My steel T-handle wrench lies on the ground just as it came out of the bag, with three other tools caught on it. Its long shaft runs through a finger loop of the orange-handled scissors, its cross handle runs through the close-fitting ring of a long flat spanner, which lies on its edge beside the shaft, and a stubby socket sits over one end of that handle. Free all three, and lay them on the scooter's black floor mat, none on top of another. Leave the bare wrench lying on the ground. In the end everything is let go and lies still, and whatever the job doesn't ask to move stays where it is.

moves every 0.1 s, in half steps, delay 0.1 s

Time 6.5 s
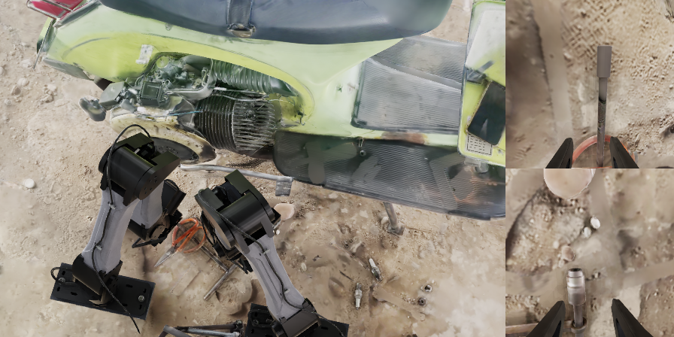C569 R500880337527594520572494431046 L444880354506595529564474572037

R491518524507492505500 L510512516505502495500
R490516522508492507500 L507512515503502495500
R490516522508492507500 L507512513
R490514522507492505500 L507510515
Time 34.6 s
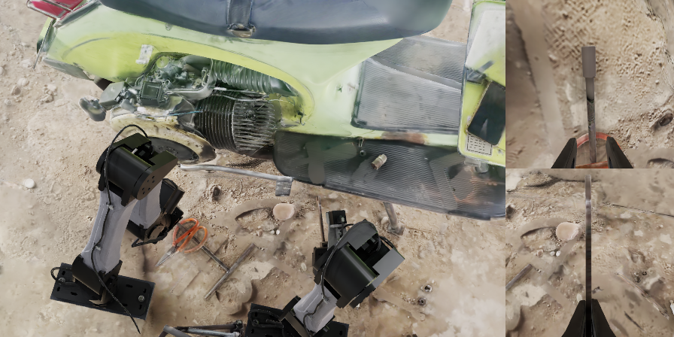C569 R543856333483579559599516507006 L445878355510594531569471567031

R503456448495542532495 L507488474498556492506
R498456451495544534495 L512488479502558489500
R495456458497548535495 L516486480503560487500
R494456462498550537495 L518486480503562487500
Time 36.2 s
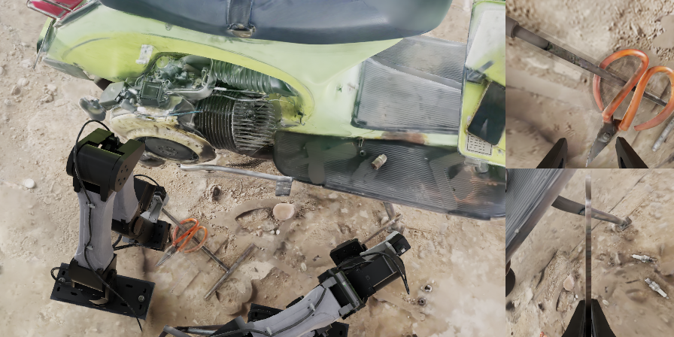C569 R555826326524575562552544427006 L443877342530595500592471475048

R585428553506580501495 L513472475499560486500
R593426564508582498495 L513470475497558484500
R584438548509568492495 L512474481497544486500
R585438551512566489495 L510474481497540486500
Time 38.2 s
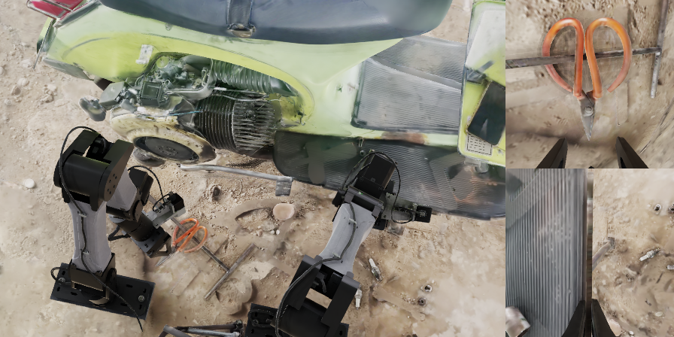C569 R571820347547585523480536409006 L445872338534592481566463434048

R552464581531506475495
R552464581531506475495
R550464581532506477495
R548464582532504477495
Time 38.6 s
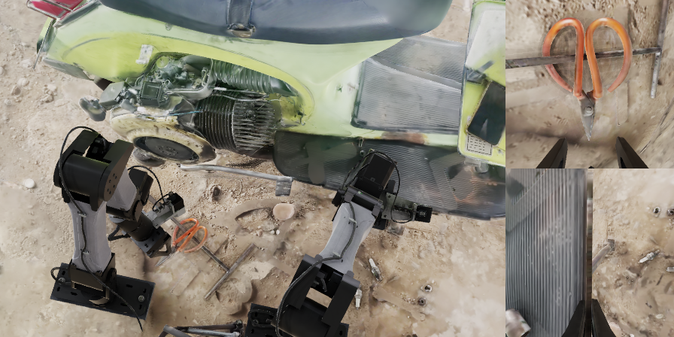C569 R571820347549584522480536409006 L445872338534592481566463434048

R548464582532504479495
R548464582532504479495
R548464582532504479495
R548464582532504479495
R548464582532504479495
R548464582532504479495
R548464582532504479495
R548464582532504479495
R500500500500500500495
L500500500
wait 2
R500488502502500498495
R500476500503500495495
R502460498507502494495
R503444497510502492495
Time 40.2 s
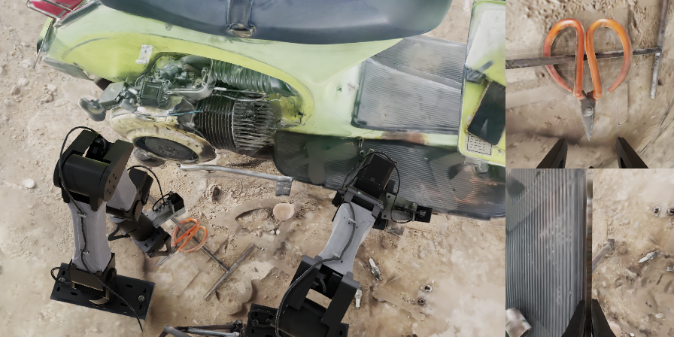C569 R571819347549584523480537409006 L445872338534592482566463434048

R514442509512504487495
R523446522513504485495
R533462538511506485495
R541464550513506483495
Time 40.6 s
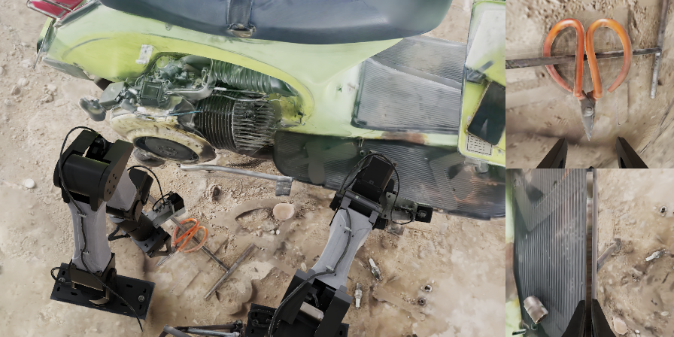C569 R571814348550582528481542411006 L445872338534592482566463434048

R541466549513506483495
R541476550513506483495
R539480547513506483495
R539482547511506483495
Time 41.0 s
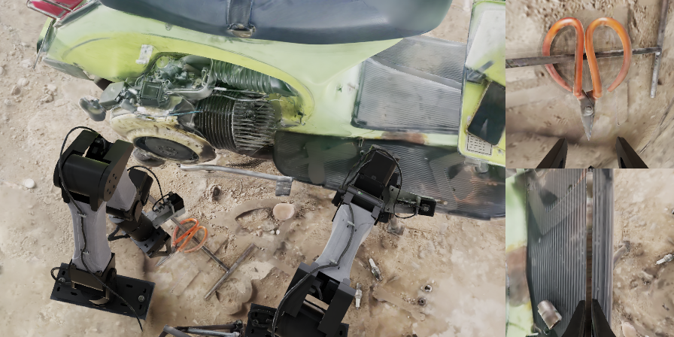C569 R573814352551580531482546413006 L445872338534592481566463434048

R535484540509506484495
R530486535509506484495
R529488529507506486495
R526494525505508487495
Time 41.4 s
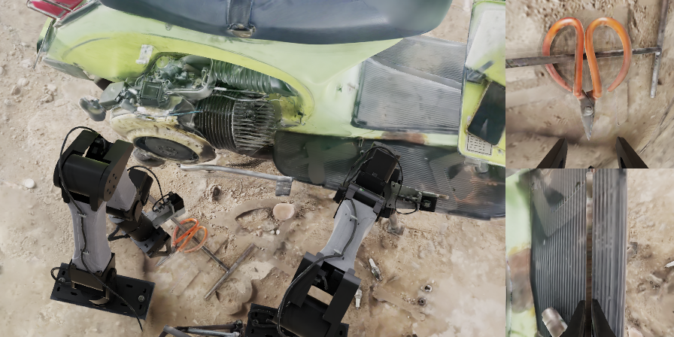C569 R574815355552579533482548414006 L445872338534592481566463434048

R525496519503508487495
R522500516501508487495
R521502512501508487495
R520502508502508489495
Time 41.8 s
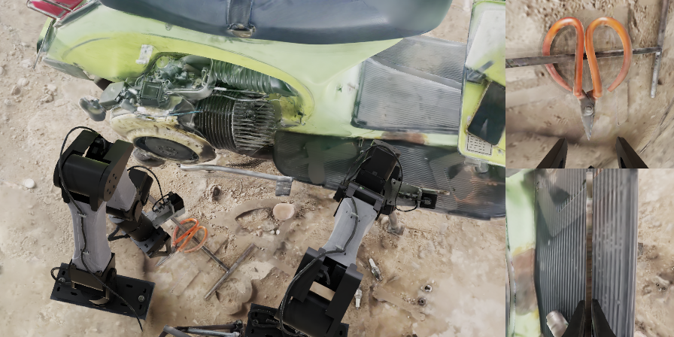C569 R575815358553577535483550415006 L445872338534592481566463434048

R519502504500508490495
R519502502498508490495
R518504500498508490495
R518504500498508490495
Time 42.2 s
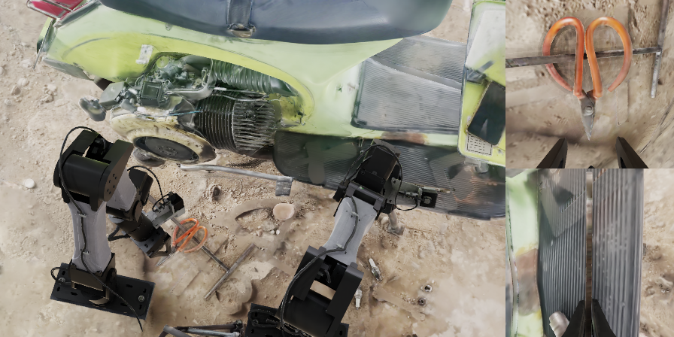C569 R575815358553576536484551416006 L445872338534592481566463434048

R518504500498508490495
R516502499496508491495
R514498497498508492495
R509496496499506494495
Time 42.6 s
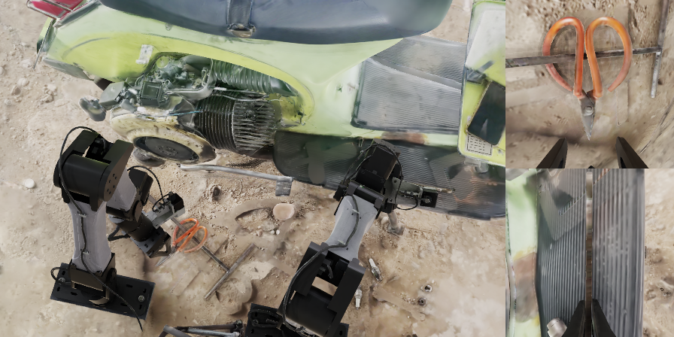C569 R577816359556576535484551415006 L445872338534592481566463434048

R506494499
hold
hold
hold
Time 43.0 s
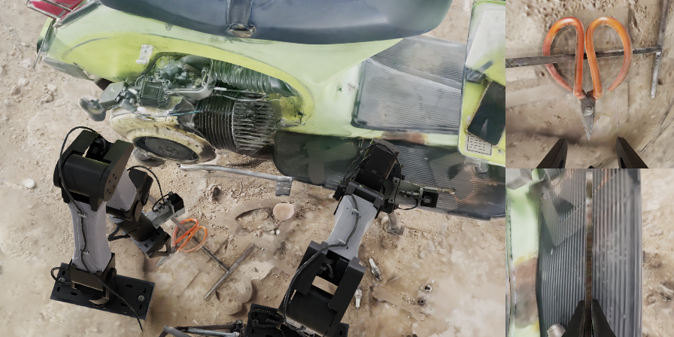C569 R578816358558574533483551415006 L445872338534592481566463434048

hold
R498500500500500502516
R498500500500500502516
R498500500500500502513
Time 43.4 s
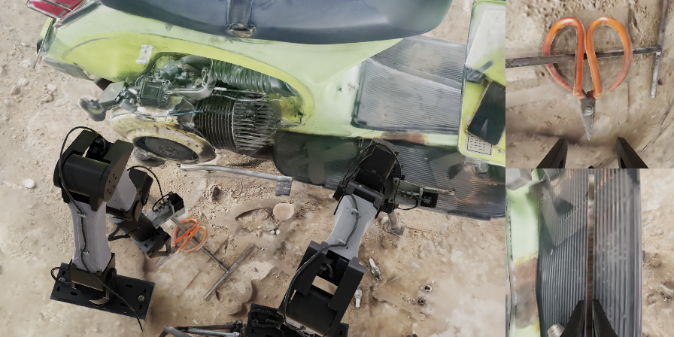C569 R578816358558574533483551416014 L445872338534592481566463434048

hold
hold
hold
R496486493
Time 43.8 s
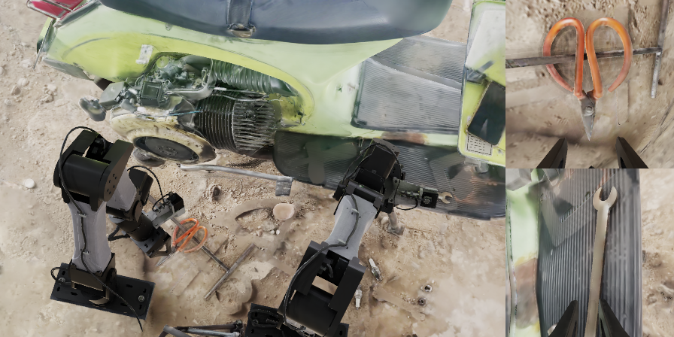C569 R578816358558574533483551416021 L445872338534592482566463434048

R495474485
R479464468498490498500
R465454452497482497500
R445476442492468493500
R425516434482456494500
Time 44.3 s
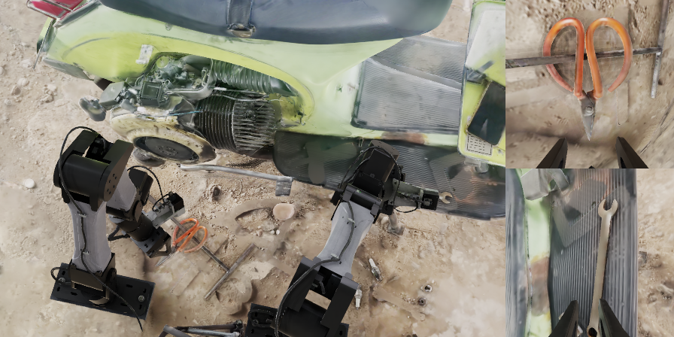C569 R577810356560572535485554417021 L445872338534592482566463434048

R433542447477460499500
R427544456477456497500
R424536461478450494500
R434530467483458496500
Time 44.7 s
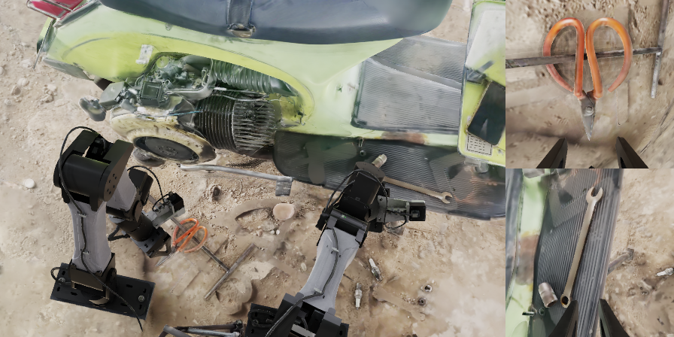C569 R568812347557571541502549413021 L445872338534592482566463434048

R431530466482454494505
R425536465480450494505
R434536467481458496500
R429536466481456496500
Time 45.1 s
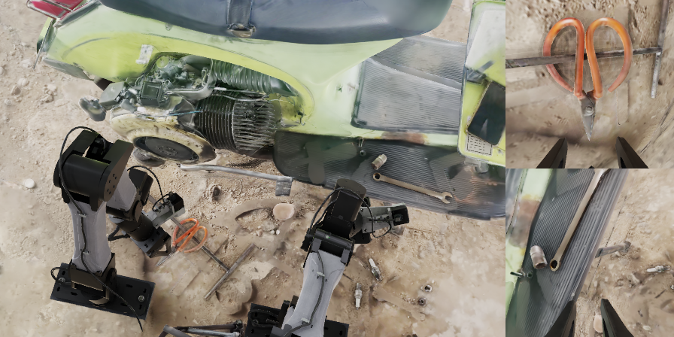C569 R558814343552571548521544413025 L445872338534592482566463434048

R423540465478452494500
R434540467481460496500
R431542466478456494500
R427546464476454493500
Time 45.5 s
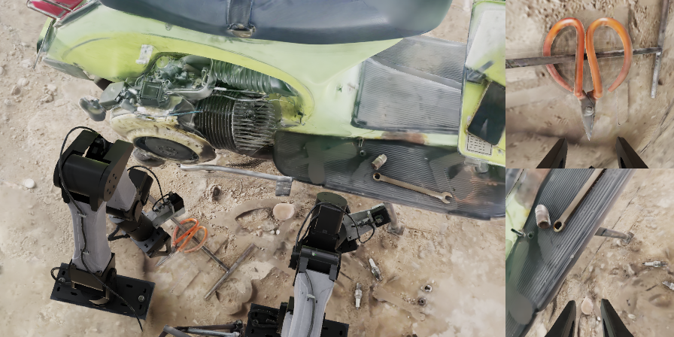C569 R549816340546571554539539416025 L445872338534592482566463434048

R412550462476446491500
R409552458473444489500
R417554456473448487505
R425556457472450483505
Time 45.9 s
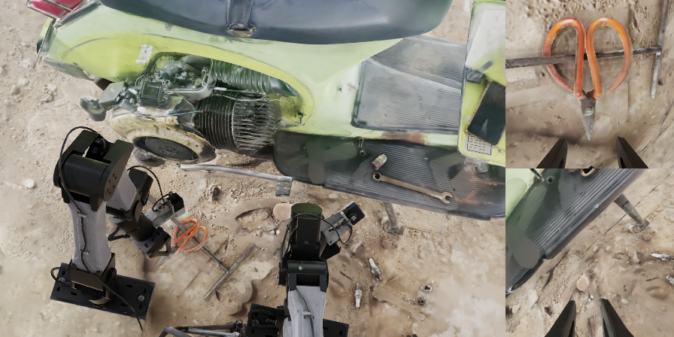C569 R535820337532573560562532428026 L445872338534592482566463434048

R432556457473452481505
R436554458475454481500
R441552463477454480500
R444554467477456480500
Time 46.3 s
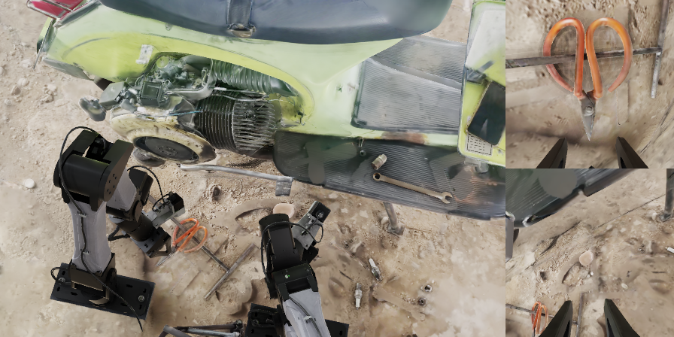C569 R521826334519576562582523447032 L445872338534592482566463434048

R449558470477456480500
R446556477482454481500
R446552485486452484500
R441550490489450486500
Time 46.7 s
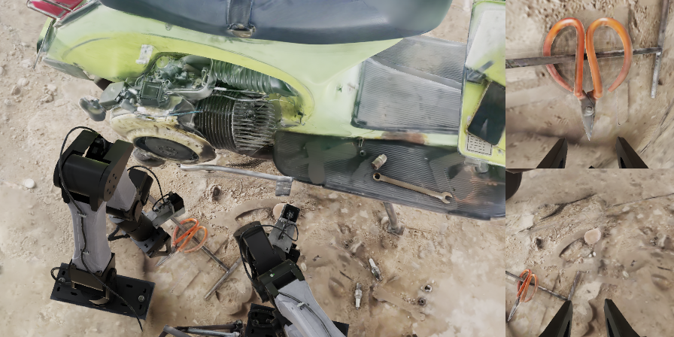C569 R512833330512582556593511464032 L445872338534592482566463434048

R440550495490448490500
R438550495490446492500
R436554495489444494500
R433556494489442496500
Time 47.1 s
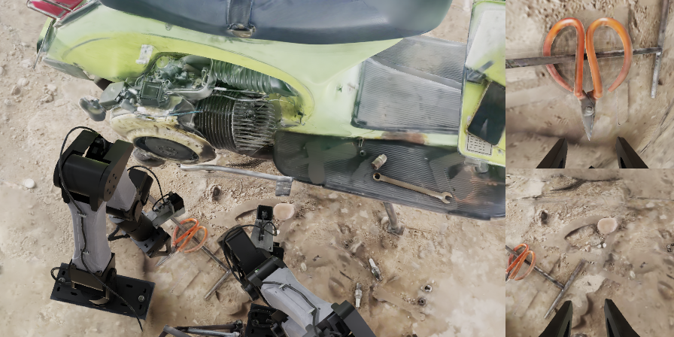C569 R503841329506586551599500489032 L445872338534592482566463434048

R433558494487440499500
R435558493490438500500
R438560495490436500500
R439560493490436502500
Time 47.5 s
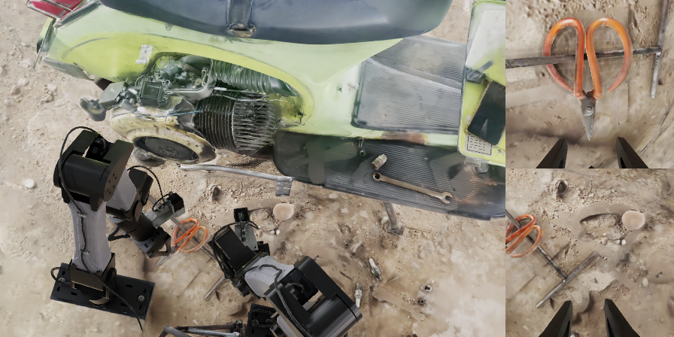C569 R496850328500589545599495511032 L445872338534592482566463434048

R441562494490434502500
R442562496491434504500
R445560501491436506500
R446550507496442509500
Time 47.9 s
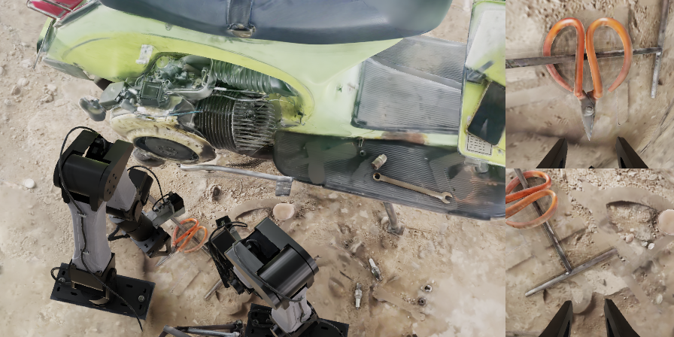C569 R492863325493594534591492542032 L445872338534592482566463434048

R451540510499450513500
R460532506498456511500
R470526504496464511500
R474520502496470509500
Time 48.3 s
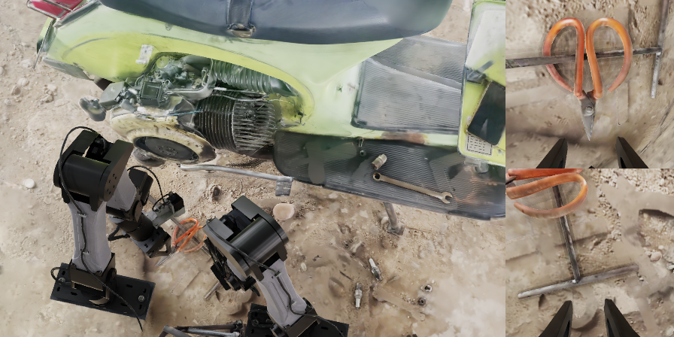C569 R487871327486595530580493560032 L445872338534592482566463434048

R481518496495474507500
R484518491495476507500
R487520488493478506500
R490520490493480506500
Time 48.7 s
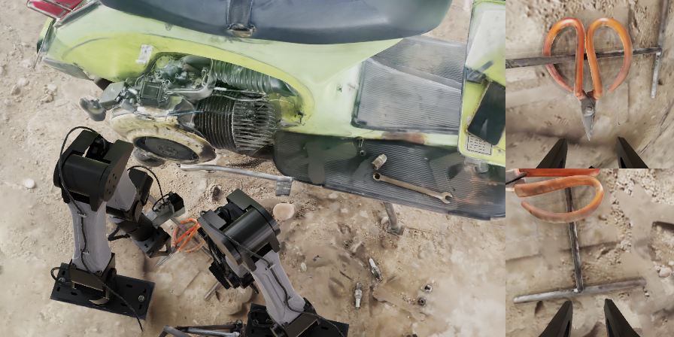C569 R486874328483594528575493566032 L445872338534592482566463434048

R488518492493480506500
R490512490493484506500
R491506488493488506500
R493504487493490506500
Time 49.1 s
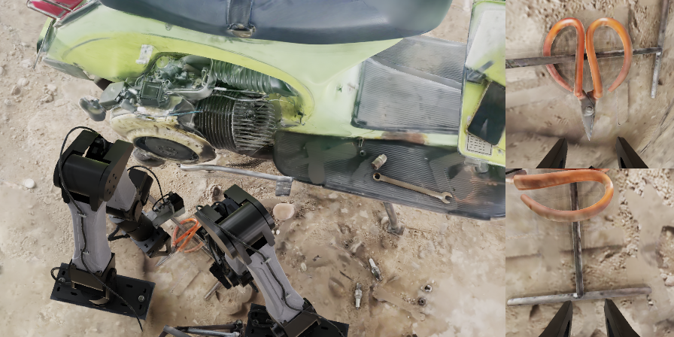C569 R485876328482595526570494571032 L445872338534592482566463434048

R493504487493492506500
R493504487493492506500
R495504487493492506500
R497502486495494505500
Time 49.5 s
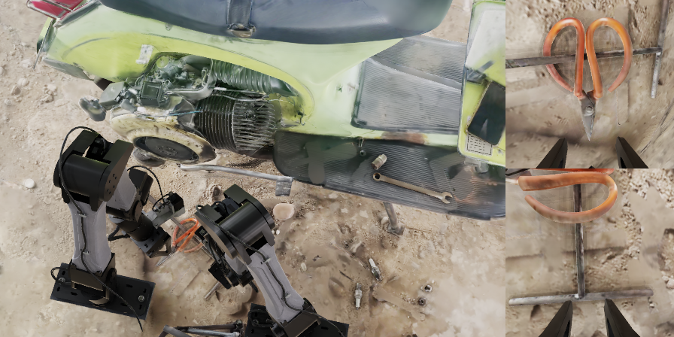C569 R485876328481595526569495572032 L445872338534592482566463434048

R498502490497496503500
R500500492
R503502493
R505502493
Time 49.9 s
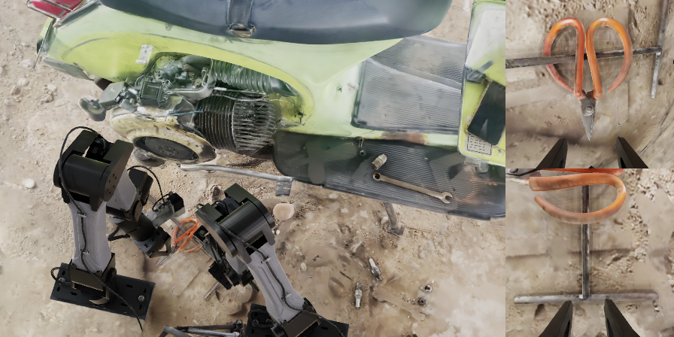C569 R484876327478595524567497574032 L445872338534592482566463434048

R505502495
R505500495
R503500497
R503500497
hold
R498512502 L508518498
R497524505 L514534497
R497524505 L511536494
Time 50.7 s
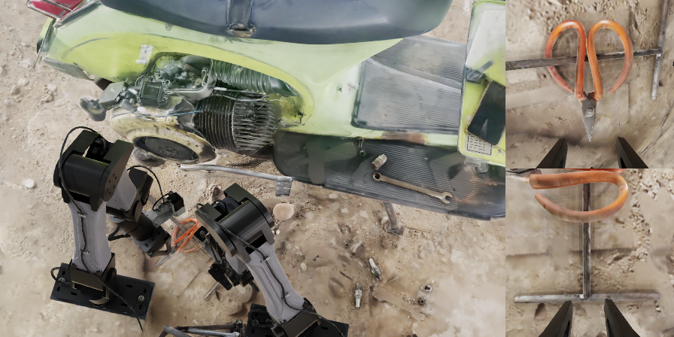C569 R484877327478595523567497574032 L445872338534592482566463434048

R491520514 L510540492
R481514527507500505500 L512536499
R479516527507500505500 L514538499
R484514520505500505500 L513534501
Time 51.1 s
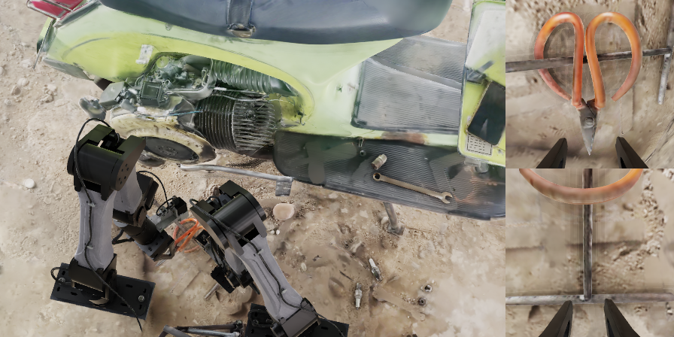C569 R485882325480596521567498574032 L447877337534592481566463434048

R485508517505500503500 L511526506
R485508517 L509522506
R484510520 L508524500
R486516519 L509526496
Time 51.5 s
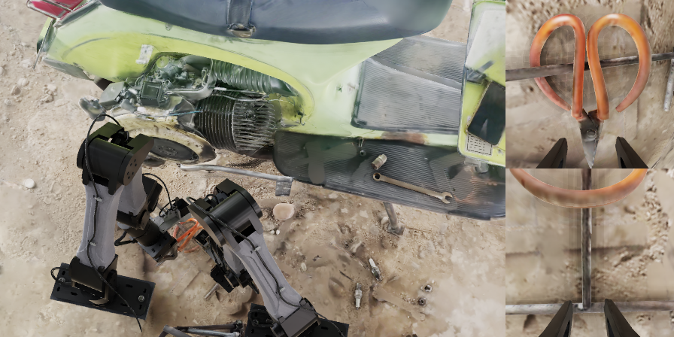C569 R484884326480595522567498574032 L448880337534592483566463434048

R487512517 L507522494
R487508515 L505520497
R487508515 L506518499
R489506515 L503518495
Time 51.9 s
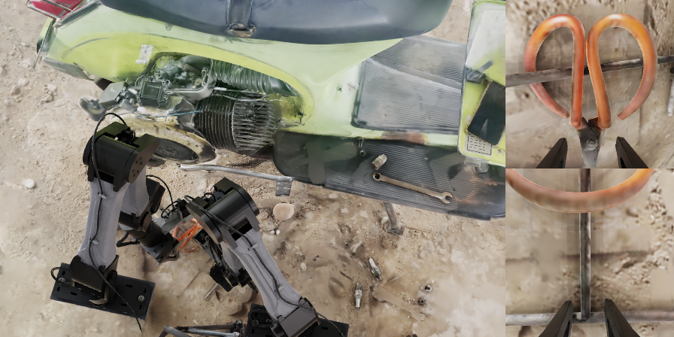C569 R484885327480595522567498574032 L449882337534592483566464434048

R490504512 L503514493
R490500512 L501512494
R490500512 L501512494
R490500512 L500512492
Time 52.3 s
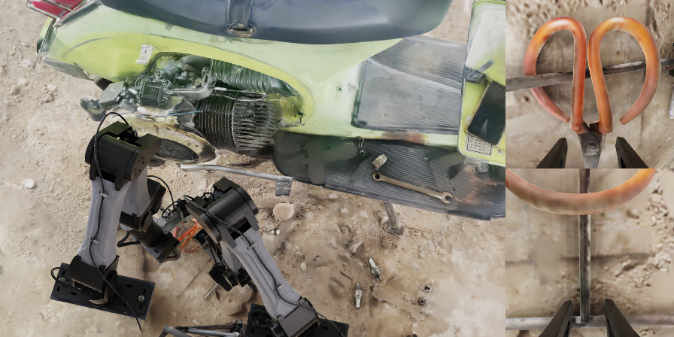C569 R484886327479595522567498574032 L449882338534592483566464434048

R490500512 L500512492
R492500510 L498508492
R497502505 L499504496
hold
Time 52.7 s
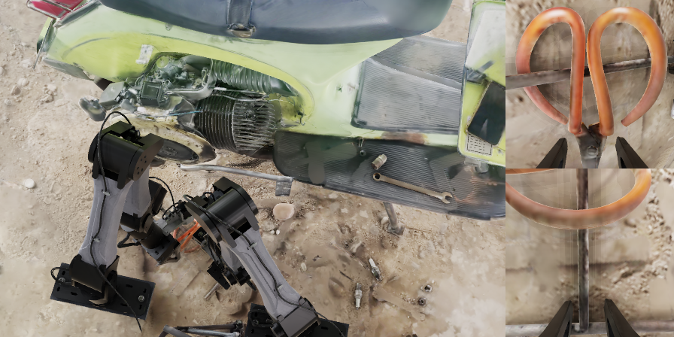C569 R483886329479595523567497574032 L449884337534592482566463435048

hold
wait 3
R498500500 L500502498
R498502498 L502504498
R496502499500500500490 L502504498500498500489
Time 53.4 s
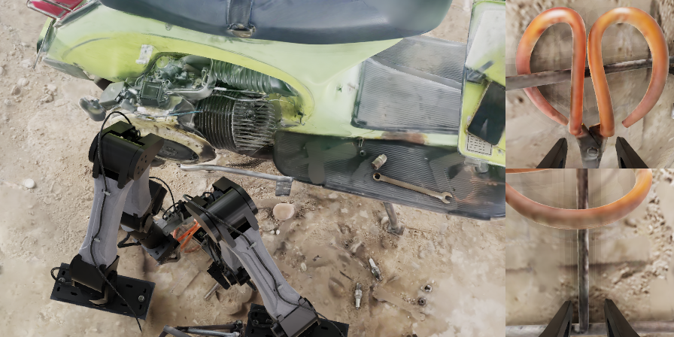C569 R483886329479595523567497574032 L449884337534592482566463435048

R496502499500500500490 L504504501500498500489
R496502499500502500486 L502502502502500500487
R498502500500502500491 L502502502502500500493
R500502502500502500481 L500502502500500500465
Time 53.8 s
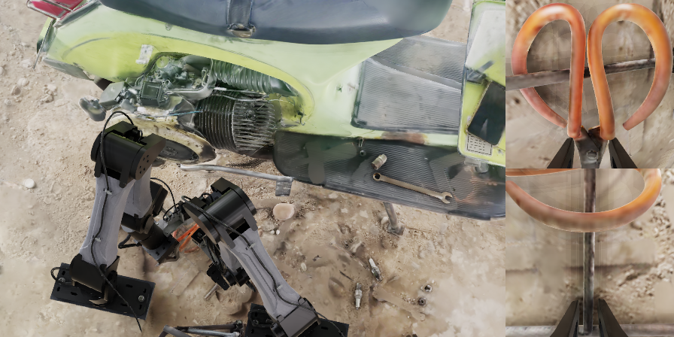C569 R481886328477595522566498575017 L449885336534592482566463435033

R502502502500504500486 L500502500500500500469
R504498501500502498492 L500500500500500500475
R504498501500502498492 L500500500500500500475
R504498501500502498492 L500500500500500500475
R504494501 L500496498498500498490
R504492501 L500494500497500497490
R504486501500498498492 L499484496489498486490
R504480501500496498492 L500476492481496477490
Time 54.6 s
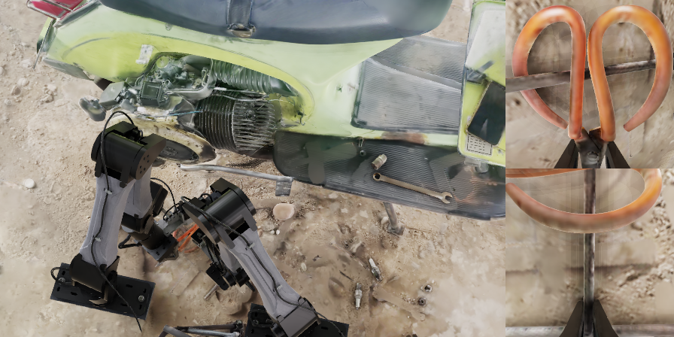C569 R481886328477595523567498574009 L449885337534592482566463435026

R504472501500490498492 L497468486475490469490
R502466500500484498492 L499460478472490463490
R497466503502478500492 L497458468470490457490
R498468500500476502492 L496458462468488454490
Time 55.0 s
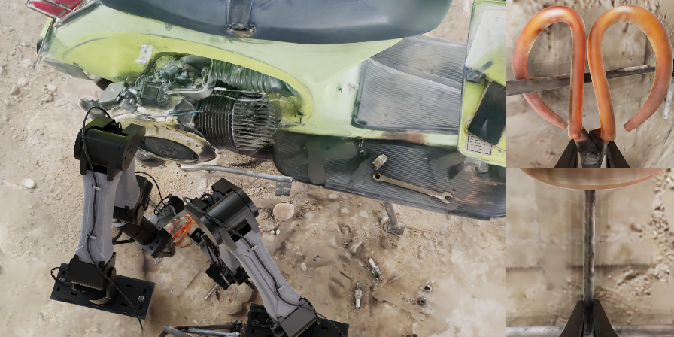C569 R481885328478595522564497577009 L447883338545586478567451444026

R500474498500474502492 L489462459467488450490
R499478496499472504492 L485464456468488447490
R495480497499472504492 L479462459470488447490
R493480497499472506492 L478458462472490447490
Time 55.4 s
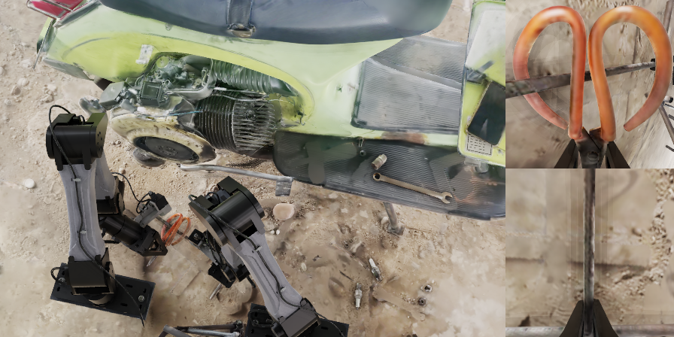C569 R482883328477595519556496583009 L443882337563573476561433458026

R490480500501476506492 L472458465474494456490
R490480500501480506492 L473458467478498466490
R488478503501486506492 L475460469482502473490
R489478504502490508492 L487462468483506479490
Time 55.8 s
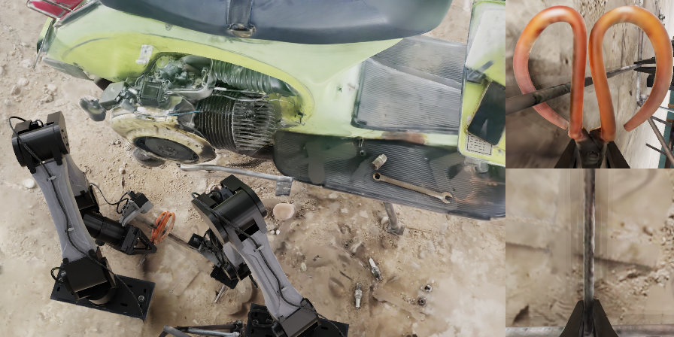C569 R483884327477596516547497588009 L437881339577560478551421466026

R489478506502492508492 L495462466482506483490
R487478507502494508492 L499462465483506485490
R489482504502496508492 L496464472483504485490
R494490499 L495466475485502487490
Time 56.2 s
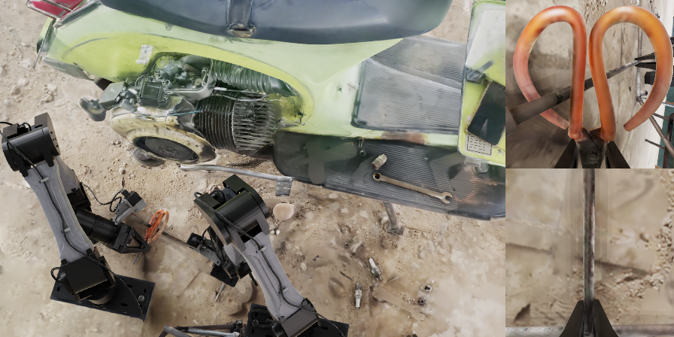C569 R482882328475595516545497589009 L434881339579557476548419466026

R495494497 L493468475485504489490
R496496499 L491470477485504489490
L495470478486504491490
L499472478486502491490
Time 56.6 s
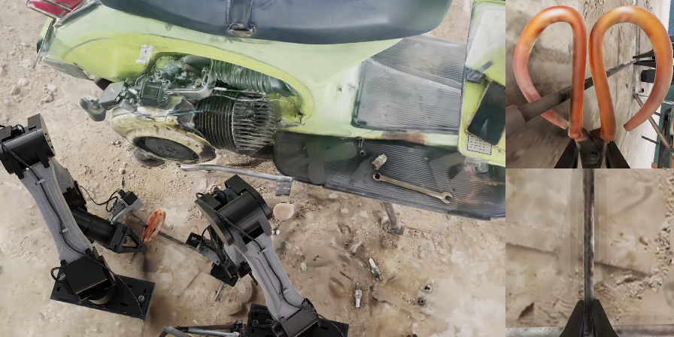C569 R482881328473595516544498590009 L432880339579556475547418466026

L505470474486502491490
L507470476488502490490
R499500504 L507470476488500490490
R497500505 L508470478488500490490
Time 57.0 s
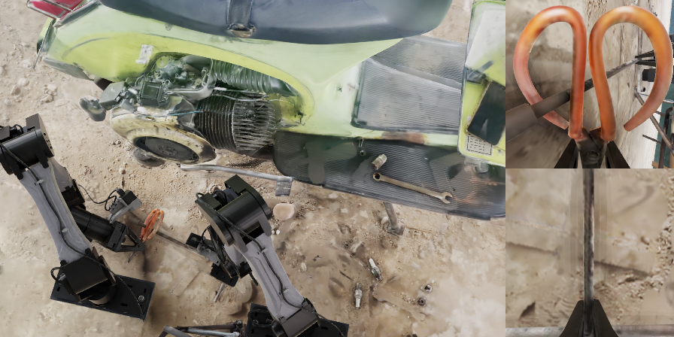C569 R481881328473595515544498590009 L431880339579556475547419466026

R499500504 L508472478488500490490
R499500504 L508474480488500490490
R501500504 L509476484490500492490
R501500504 L508482488492500493490
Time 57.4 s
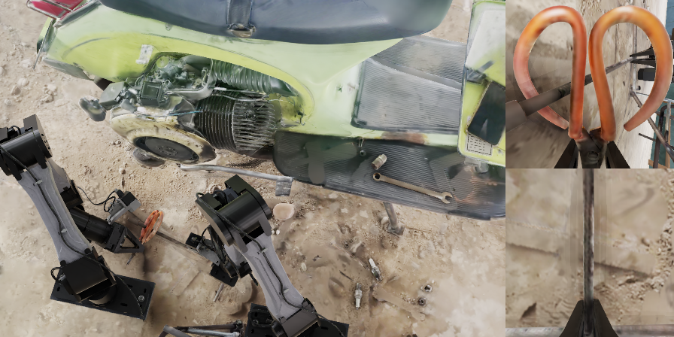C569 R481881328472595515544499590009 L431879338580554474546417468026

L505488493495500497490
L503494495
hold
hold
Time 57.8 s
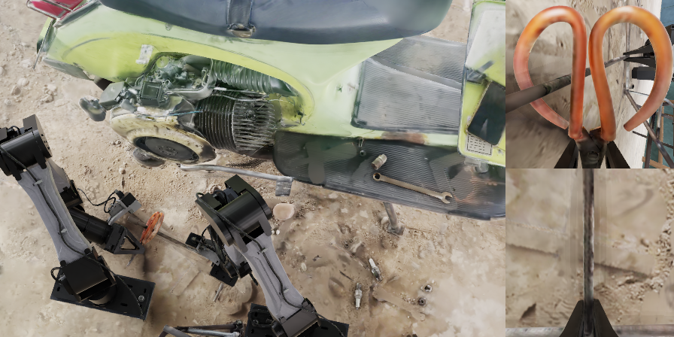C569 R481881328472595515544498590009 L432877336581551472544415470026

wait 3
L499500504
L499500504
L489500506
L482500510
L466500515
